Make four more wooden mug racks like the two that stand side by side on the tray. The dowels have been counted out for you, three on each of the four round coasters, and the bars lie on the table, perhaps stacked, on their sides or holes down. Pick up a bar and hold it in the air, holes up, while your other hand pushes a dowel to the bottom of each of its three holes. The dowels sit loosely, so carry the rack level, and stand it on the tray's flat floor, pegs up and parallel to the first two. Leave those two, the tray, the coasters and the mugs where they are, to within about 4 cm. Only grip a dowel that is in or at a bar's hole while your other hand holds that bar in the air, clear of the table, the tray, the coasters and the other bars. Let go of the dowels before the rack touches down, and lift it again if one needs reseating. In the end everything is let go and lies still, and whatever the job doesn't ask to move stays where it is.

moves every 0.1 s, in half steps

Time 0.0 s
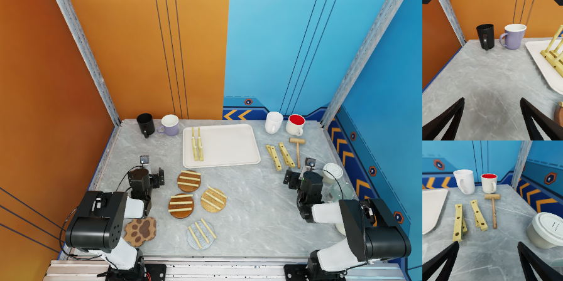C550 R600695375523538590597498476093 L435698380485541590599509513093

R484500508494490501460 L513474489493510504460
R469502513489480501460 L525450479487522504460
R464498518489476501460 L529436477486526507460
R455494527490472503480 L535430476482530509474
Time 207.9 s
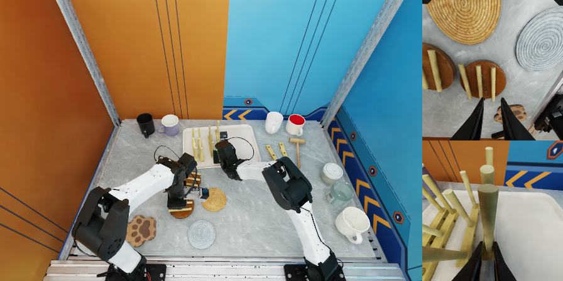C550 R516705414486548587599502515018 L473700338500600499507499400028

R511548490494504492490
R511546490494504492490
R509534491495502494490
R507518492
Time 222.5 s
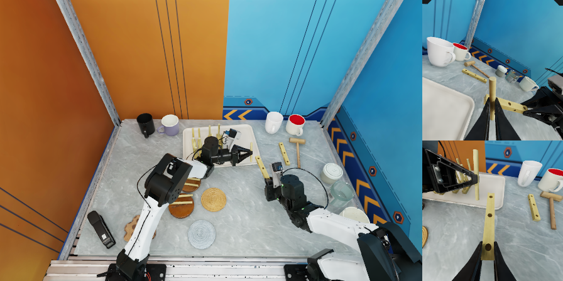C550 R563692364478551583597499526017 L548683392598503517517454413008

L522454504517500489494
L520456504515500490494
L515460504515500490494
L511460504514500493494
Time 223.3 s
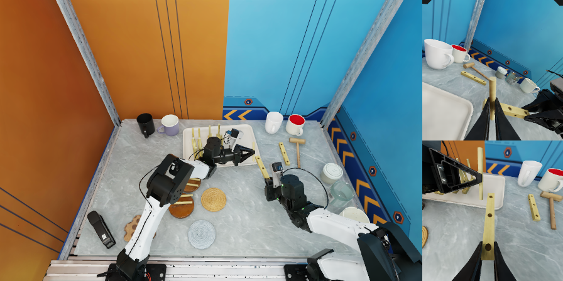C550 R563692364478551583597499526017 L550682392598501518516455412008

L505462502514500493494
L503472501511500495494
L502482499507500496494
L500488500
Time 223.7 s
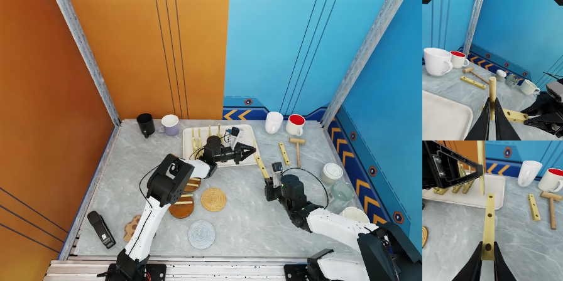C550 R563692364478551583597499526017 L550678392598498518515459410008

L500492500
L500492500
L500494500
L500494500
L500494500
L500494500
L500496500
L500496500
L500496500
hold
L500496500
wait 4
L510498497
L521498494
L524502495
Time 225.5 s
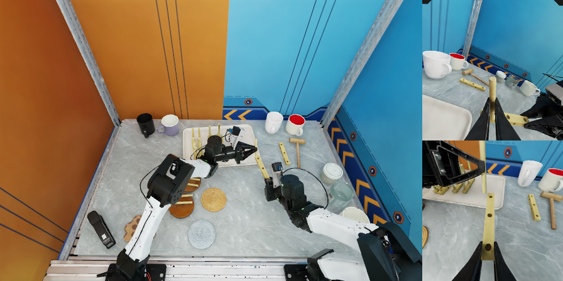C550 R563692364478551583597499526017 L552676392598496518515460409008

L523512497
L513528503
L504542507
L499558507496500504494
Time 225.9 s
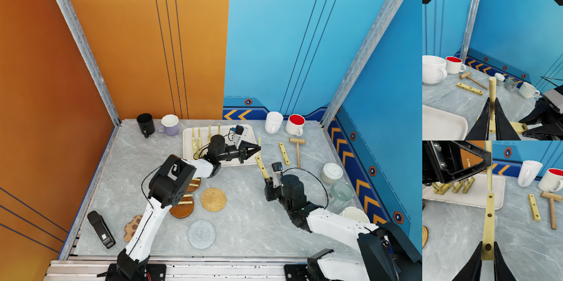C550 R563692364478551583597499526017 L555674391598495517514462409008

L498568505496500504494
L498568505496500504494
L497564504496500504494
L496558504
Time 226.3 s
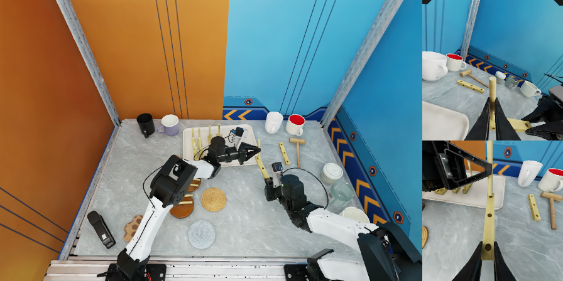C550 R563692364478551583597499526017 L555677392598496517514461409008

L496552504
L496552504
L497550504
L496546506
